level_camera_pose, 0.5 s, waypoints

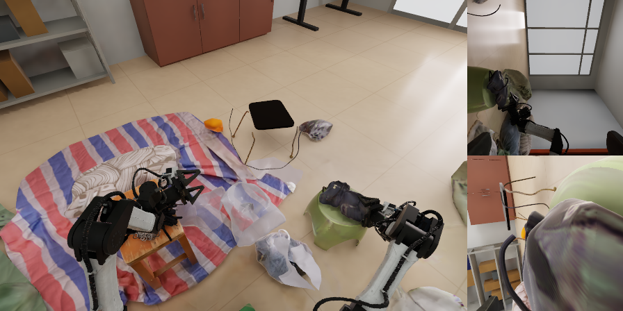R 558 945 556, -30 37 88, 13 93 -34, 84. L -139 700 522, 82 -3 57, -3 -100 0, 94. Camera 1240, -1 74 68, 100 2 0
R639736389470537588513593466084 L465675380582497557497400500094

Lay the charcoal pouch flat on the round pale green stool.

R641737380472554580517584449084 L465675381582497557497400500094
